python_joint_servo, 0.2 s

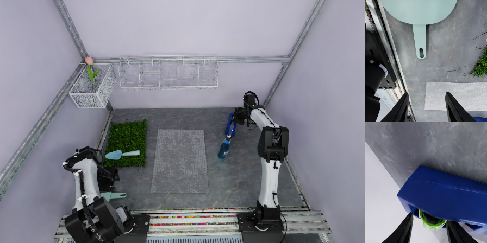R joints -3 137 116 -38 -12 107, 587 -300 72, 52 18 -84, -83 33 -45, 48. L joints 32 68 53 -82 10 -58, 139 355 129, -1 -22 -98, 100 1 -1, 49. Camera -120 53 894, 64 -1 -77, -2 -100 0
right.servo_j([-0.049, 2.383, 2.026, -0.666, -0.203, 1.864])
right.gripper.move(0.048)
left.servo_j([0.554, 1.194, 0.930, -1.433, 0.179, -1.016])
left.gripper.move(0.049)

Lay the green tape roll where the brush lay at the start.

right.servo_j([-0.049, 2.403, 2.036, -0.680, -0.199, 1.858])
right.gripper.move(0.047)
